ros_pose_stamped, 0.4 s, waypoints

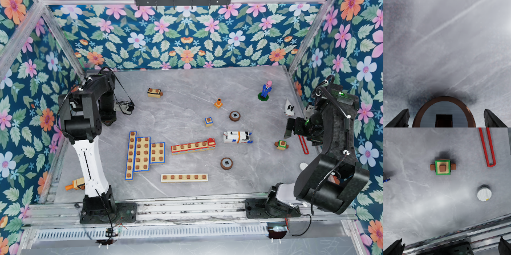R 208 -402 182, 6 -2 -100, -34 -94 0, 96. L 425 382 27, -4 27 -96, -97 -24 -3, 72. Camera -148 10 877, 51 -2 -86, -3 -100 1
right_pose: {position: {x: 0.2076, y: -0.4019, z: 0.1824}, orientation: {x: 0.984, y: -0.174, z: 0.033, w: 0.006}}
right_gripper: {position: 0.0962}
left_pose: {position: {x: 0.4254, y: 0.3822, z: 0.0268}, orientation: {x: -0.782, y: 0.608, z: 0.100, w: 0.096}}
left_gripper: {position: 0.0723}

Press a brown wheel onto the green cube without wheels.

right_pose: {position: {x: 0.2077, y: -0.4019, z: 0.1824}, orientation: {x: 0.984, y: -0.173, z: 0.033, w: 0.006}}
left_pose: {position: {x: 0.4276, y: 0.3822, z: 0.0289}, orientation: {x: -0.782, y: 0.608, z: 0.099, w: 0.096}}
left_gripper: {position: 0.0727}
